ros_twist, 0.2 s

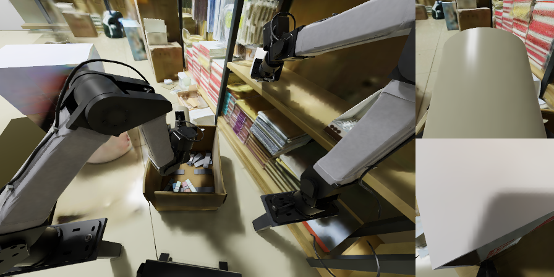R 471 -339 31, 71 -35 -62, -42 -91 3, 0. L 381 20 -149, 99 1 -15, 1 -100 -1, 85. Camera -68 2 277, 64 -16 -75, -15 -98 8

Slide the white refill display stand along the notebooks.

right_twist: {linear: {x: 0.055, y: -0.007, z: -0.004}, angular: {x: 0.00, y: 0.00, z: 0.00}}
right_gripper: {position: 0.000}
left_twist: {linear: {x: 0.000, y: 0.000, z: 0.000}, angular: {x: 0.00, y: 0.00, z: 0.00}}
left_gripper: {position: 0.044}
